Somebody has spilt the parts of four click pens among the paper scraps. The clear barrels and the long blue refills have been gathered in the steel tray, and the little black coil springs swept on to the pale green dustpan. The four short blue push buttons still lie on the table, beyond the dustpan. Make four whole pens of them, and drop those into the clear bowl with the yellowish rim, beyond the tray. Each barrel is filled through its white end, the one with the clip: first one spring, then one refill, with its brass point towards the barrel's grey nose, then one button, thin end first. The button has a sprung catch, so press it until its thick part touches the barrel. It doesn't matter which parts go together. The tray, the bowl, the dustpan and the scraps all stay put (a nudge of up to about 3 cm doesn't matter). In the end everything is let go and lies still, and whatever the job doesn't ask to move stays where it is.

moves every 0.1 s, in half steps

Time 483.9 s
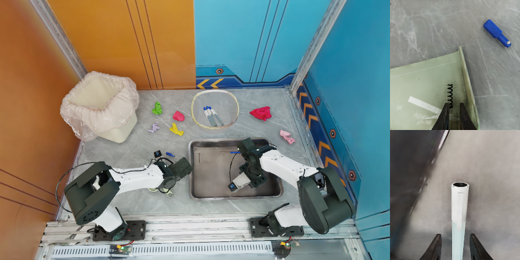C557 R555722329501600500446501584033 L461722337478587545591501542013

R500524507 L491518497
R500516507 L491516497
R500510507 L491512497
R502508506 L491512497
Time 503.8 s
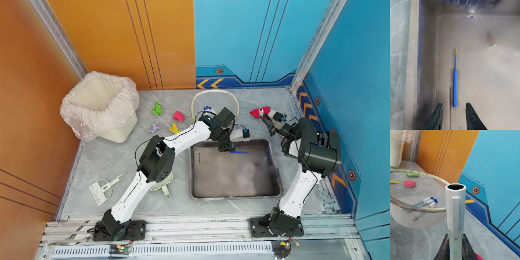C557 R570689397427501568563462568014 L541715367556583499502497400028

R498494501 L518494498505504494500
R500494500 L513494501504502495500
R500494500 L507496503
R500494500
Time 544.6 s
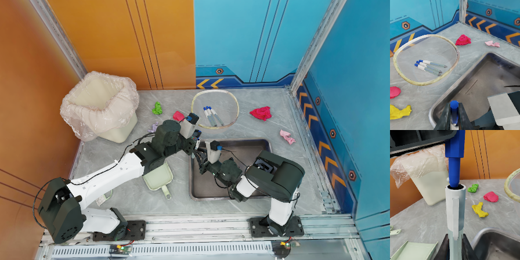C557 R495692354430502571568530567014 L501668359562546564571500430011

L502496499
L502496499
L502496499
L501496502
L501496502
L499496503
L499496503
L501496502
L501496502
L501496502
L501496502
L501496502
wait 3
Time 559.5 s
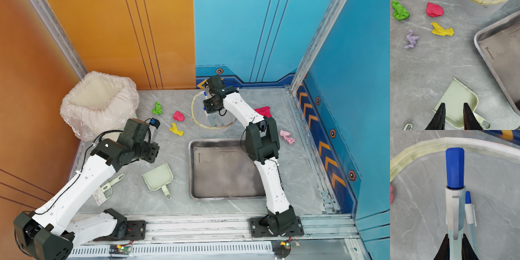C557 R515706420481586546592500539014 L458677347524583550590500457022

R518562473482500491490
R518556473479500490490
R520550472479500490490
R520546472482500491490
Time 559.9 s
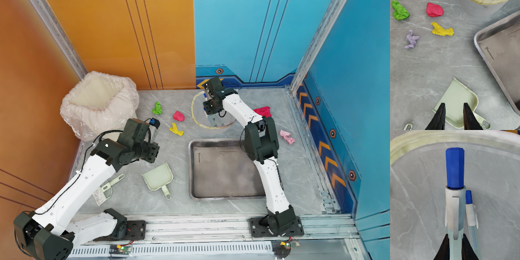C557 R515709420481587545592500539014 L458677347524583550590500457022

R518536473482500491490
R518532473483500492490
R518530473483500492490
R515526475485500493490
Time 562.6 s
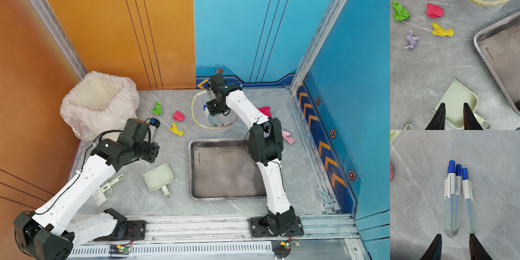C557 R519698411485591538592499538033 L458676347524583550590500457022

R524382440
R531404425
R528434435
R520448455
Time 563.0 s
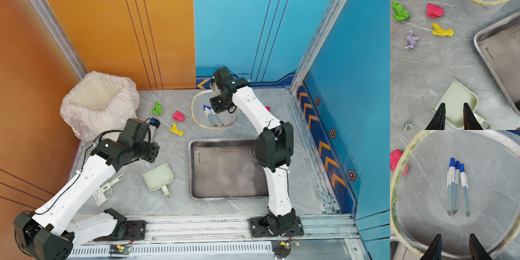C557 R523686404485591538592499538033 L458676347524583550590500457022

R510466476
R508482483
R506484484
R505482487
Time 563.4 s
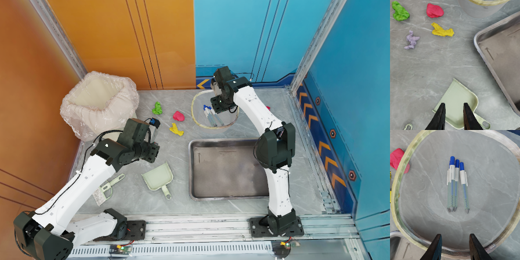C557 R523685402485592537592499538033 L458676347524583550590500457022

R506480488
R505478494
R502484496
R502494499
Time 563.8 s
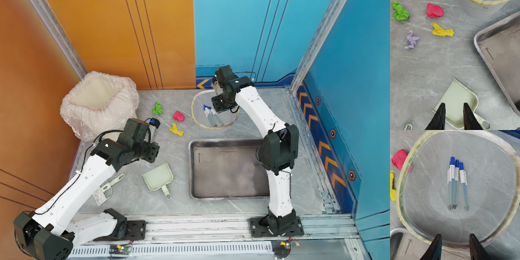C557 R524682401484591539592499538033 L458676347524583550590500457022

R501506502
R501508502
R499508503
R499506503
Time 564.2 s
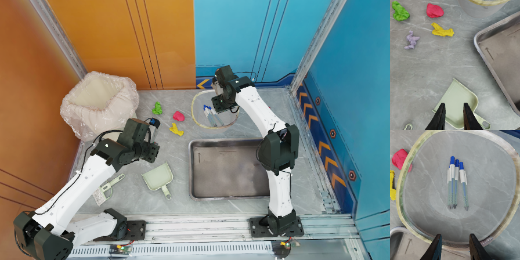C557 R524682401485591539592499538033 L458676347524583550590500457022

R501506504
R499504503
R499506503
R499504503
R499504503
R499504503
R499504503
R499504503
R499504503
R499504503
R498504501
R497504502
R498504501
R499504503
R499504503
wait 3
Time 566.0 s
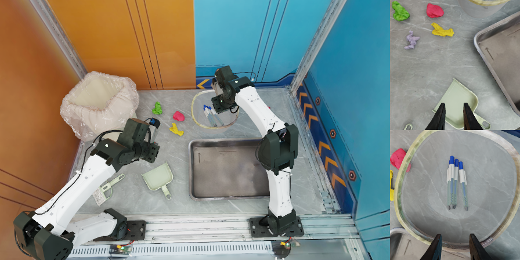C557 R524683401485591539592499538033 L458676347524583550590500457022

hold
hold
hold
hold
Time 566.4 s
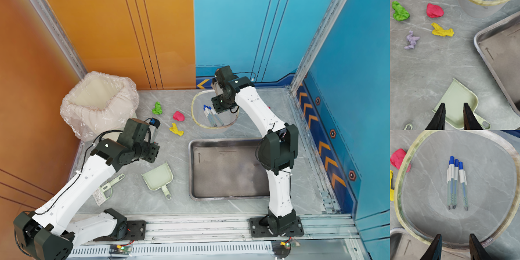C557 R524683401485591539592499538033 L458676347524583550590500457022

done
